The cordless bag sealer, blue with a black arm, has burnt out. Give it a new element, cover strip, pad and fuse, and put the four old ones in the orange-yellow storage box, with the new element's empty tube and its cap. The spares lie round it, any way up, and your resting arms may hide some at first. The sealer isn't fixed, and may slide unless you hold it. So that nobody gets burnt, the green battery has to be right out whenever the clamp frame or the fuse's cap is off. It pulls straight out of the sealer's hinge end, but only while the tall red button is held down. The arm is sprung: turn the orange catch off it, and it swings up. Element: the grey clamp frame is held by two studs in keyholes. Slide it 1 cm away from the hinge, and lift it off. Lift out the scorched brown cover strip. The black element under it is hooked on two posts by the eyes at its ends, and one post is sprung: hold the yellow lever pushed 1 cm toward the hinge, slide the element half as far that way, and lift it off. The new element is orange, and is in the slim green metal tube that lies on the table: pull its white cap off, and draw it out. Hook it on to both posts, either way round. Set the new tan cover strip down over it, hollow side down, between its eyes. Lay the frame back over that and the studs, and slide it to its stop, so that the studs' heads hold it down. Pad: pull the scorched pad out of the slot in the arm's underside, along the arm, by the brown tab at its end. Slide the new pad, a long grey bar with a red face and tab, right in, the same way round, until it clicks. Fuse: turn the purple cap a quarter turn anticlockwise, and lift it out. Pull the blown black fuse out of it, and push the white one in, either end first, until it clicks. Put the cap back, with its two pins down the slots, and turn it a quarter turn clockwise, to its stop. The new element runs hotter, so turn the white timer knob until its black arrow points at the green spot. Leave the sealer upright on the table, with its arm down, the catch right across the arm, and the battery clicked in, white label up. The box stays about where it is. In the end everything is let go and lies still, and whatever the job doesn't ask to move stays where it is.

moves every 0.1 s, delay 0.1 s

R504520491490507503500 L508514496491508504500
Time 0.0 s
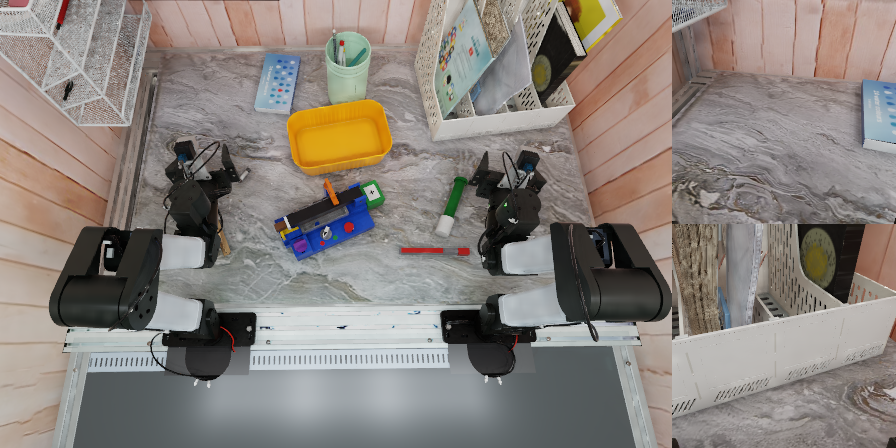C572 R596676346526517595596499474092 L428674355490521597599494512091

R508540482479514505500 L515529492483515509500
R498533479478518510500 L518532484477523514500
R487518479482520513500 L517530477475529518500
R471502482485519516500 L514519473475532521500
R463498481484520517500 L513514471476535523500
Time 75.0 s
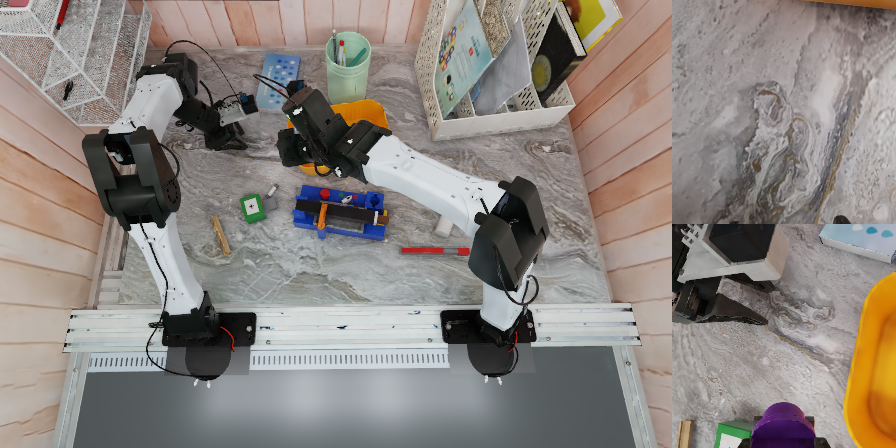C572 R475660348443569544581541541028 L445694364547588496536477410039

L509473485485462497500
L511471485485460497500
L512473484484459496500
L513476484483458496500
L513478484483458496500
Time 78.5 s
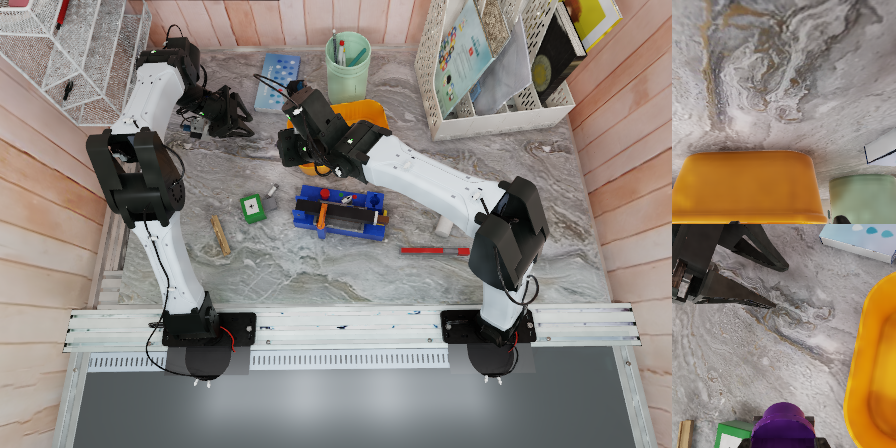C572 R475660348443569544581541541028 L450685374560579512482499598039

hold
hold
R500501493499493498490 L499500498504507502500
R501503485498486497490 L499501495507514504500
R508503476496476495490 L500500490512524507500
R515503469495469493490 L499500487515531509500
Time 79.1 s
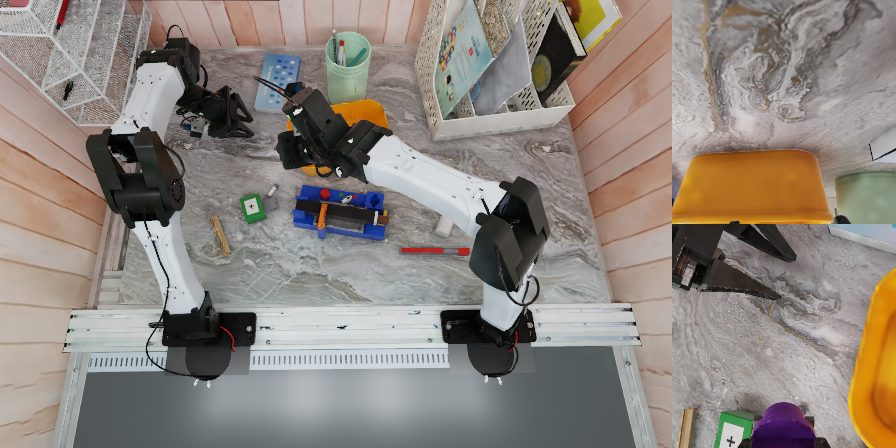C572 R475660344440571536578541547028 L451685373561579510490495599039

R524502466494463491490 L500499482518538512500
R530501463493459491490 L501497478519542514500
R532498460492456491490 L502495475520545515500
R532491459491455493490 L504490473521547515500
R529487462492457495490 L502486474523548515500
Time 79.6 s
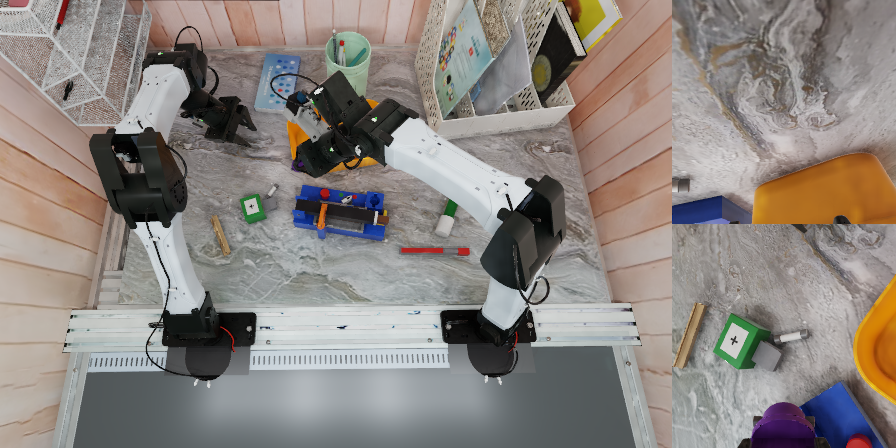C572 R486657335438579504555540573027 L452687366554584499535479591039

R526492466491459495490 L500485476524548515500
R518504474491465495490 L499487478524548515500
R513510480491470495490 L499489481525548515500
R509512484491478496490 L499490485526548515500
R506510487492484497490 L499490488527547515500
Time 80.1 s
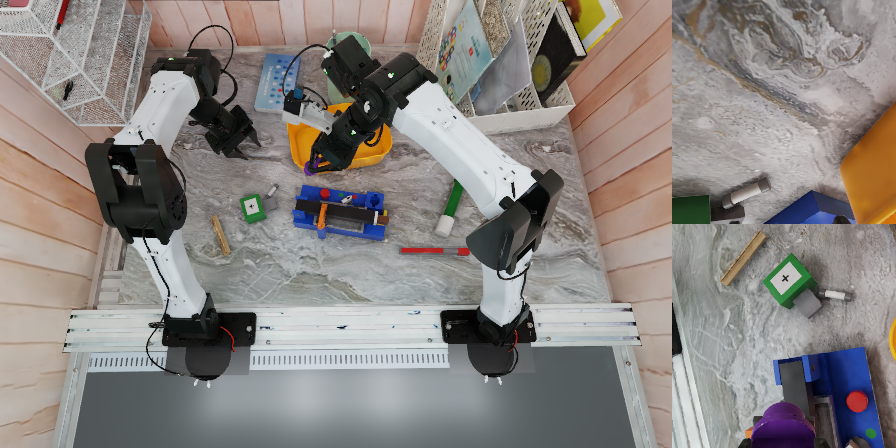C572 R491649330443580480525540588027 L454685355541591492579469553039

R504510489493489498490 L500491490529547514500
R502512492493493498490 L501493490529547514500
R501513495494495498490 L502495490530547514500
R499514497494497499490 L503497490530547514500
R498513498494497499490 L504501486529546514500
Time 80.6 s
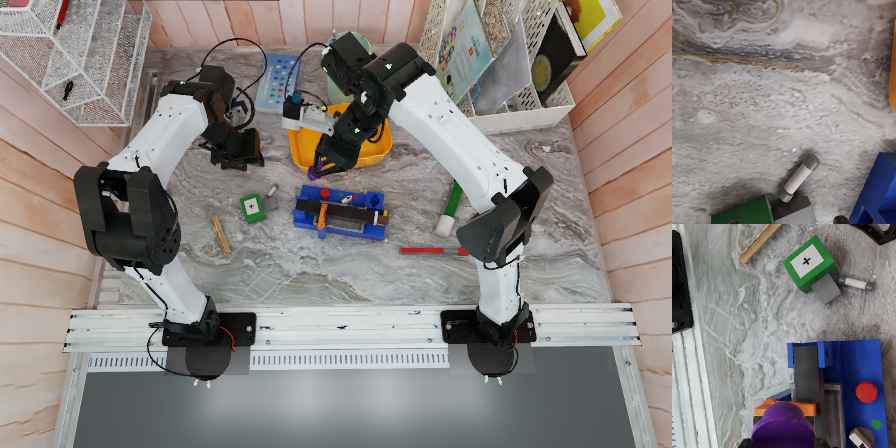C572 R492648328445580475519541589027 L456686344528596497596472496039

R499512499495498499490 L504504483528544513500
R499507499497499499490 L503505481525538512500
L502505482522533510500
R500498499 L502501492519525508500
R500498500 L501498500516519507500
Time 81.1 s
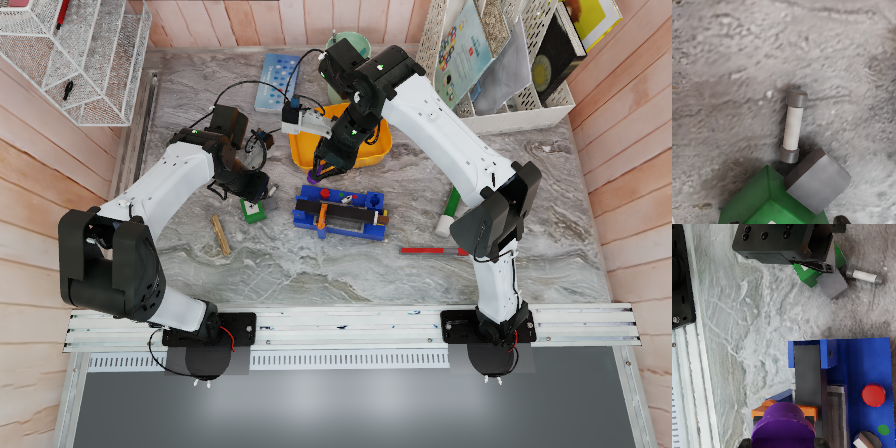C572 R492652328446579470518545588027 L457691330519598504586485452039

R500498500 L501495508514512505500
R500498500 L500494509511508504500
R500498500 L499493509510505503500
L500493508509504502500
L500493507508504502500
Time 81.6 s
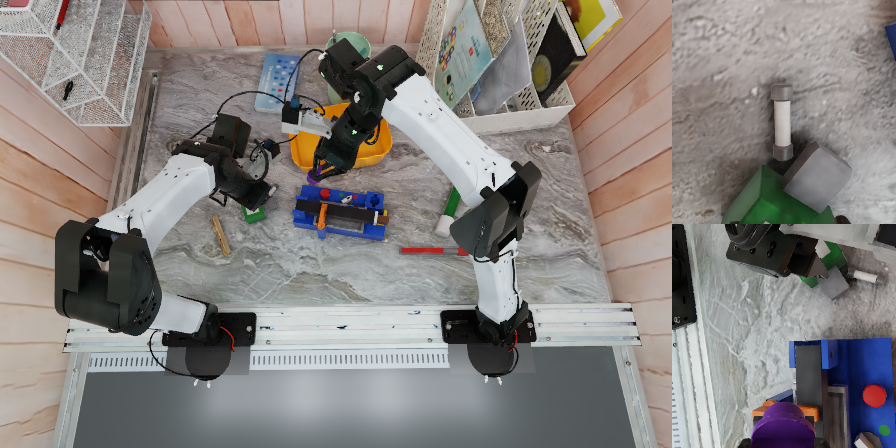C572 R492652328446579470518545588027 L457691330518598508583490445039

L500493506508503502500
L500494505507503502500
L500497504504502501500
L499499503
L500501501
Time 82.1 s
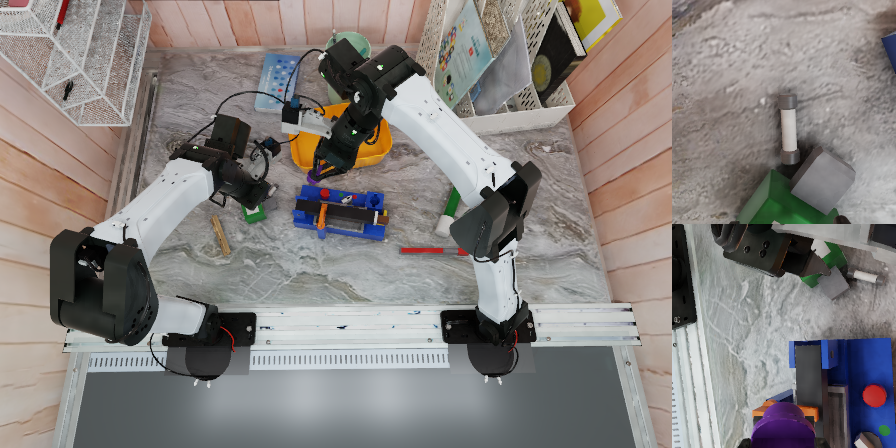C572 R492652328446579470518545588027 L457689332516598514581495441039

hold
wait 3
L505505507500498500500
L511509514500496500500
L515514520500496500500
L517513524500495499500
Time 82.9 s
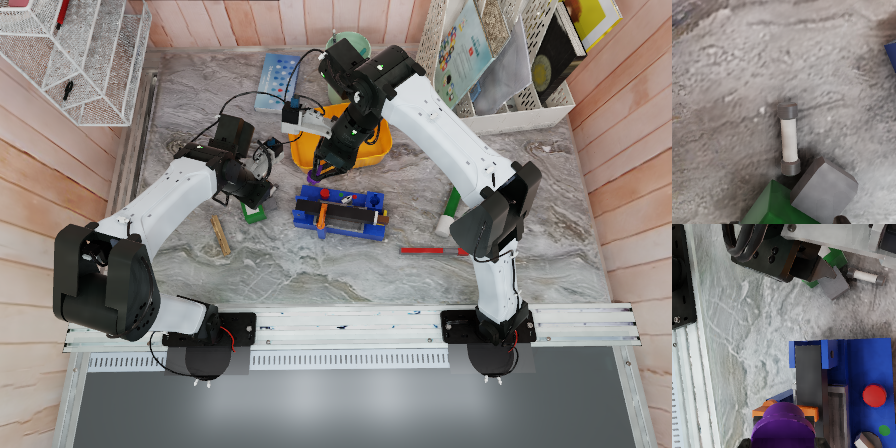C572 R492652328446579470518545588028 L460693334515598512581495442039

L517510528502495499500
L518508529503495499500
L514509522502496499500
L508510514502496499500
L503510508501496499500
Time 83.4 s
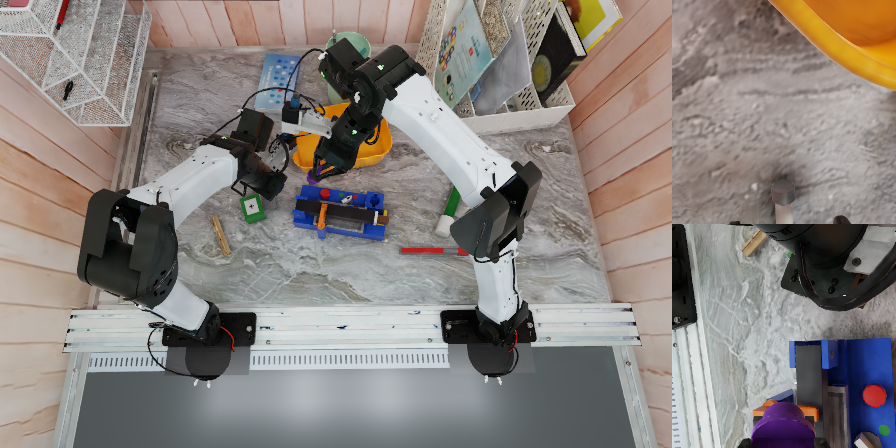C572 R492652328446579470518545588028 L465698340515598514582495443039

L502511506501497499500
L501516502499498500495
L500519499498498500495
L500516499498498500490
L500513499499498500490
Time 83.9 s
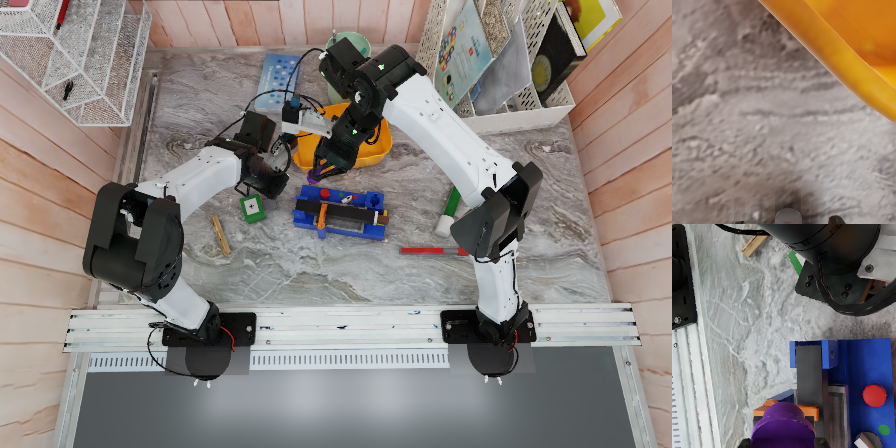C572 R492652328446579470518545588028 L465701341516598515583495444032

L500508500499498500490
L500507500499498500490
L500506500499498500492
L500506499
L499506498
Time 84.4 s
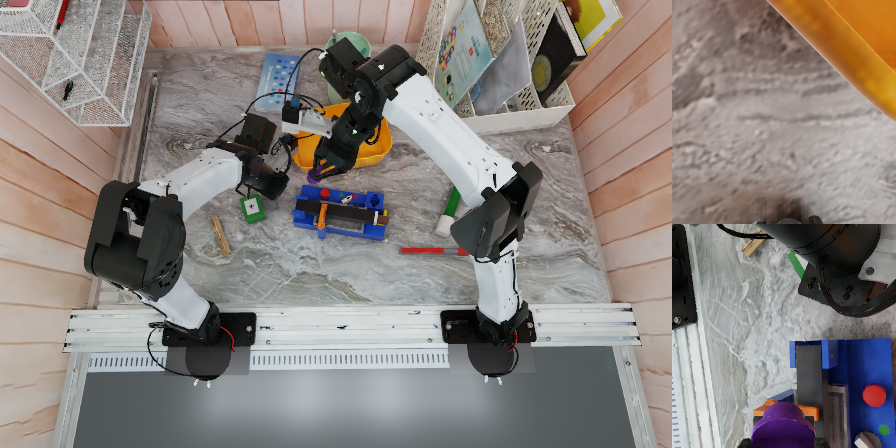C572 R492652328446579471518545588028 L465702342516597516583496444017

L499506498
L499506498
L500505499498499501495
L500505499498499501495
L500504498498500501493
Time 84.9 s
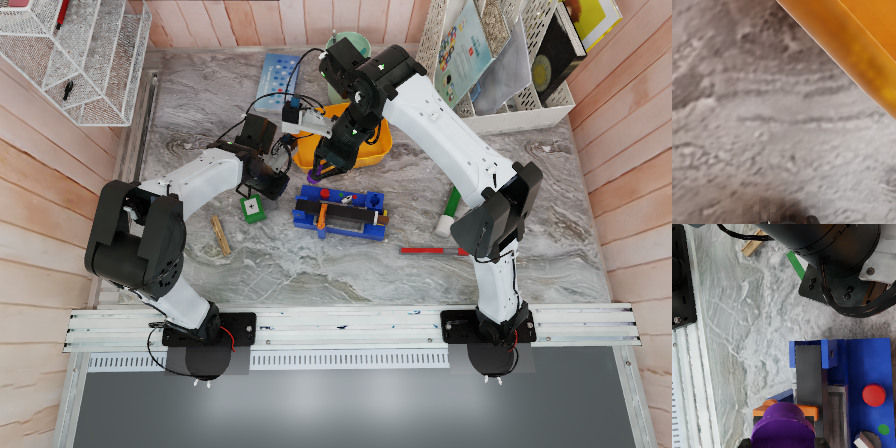C572 R492652328446579471518545588028 L466702342516597516584495446013

L499504497498500501494
L499504497498501501495
L499504497498501501495
L499504497498501501495
L499501497498501501505
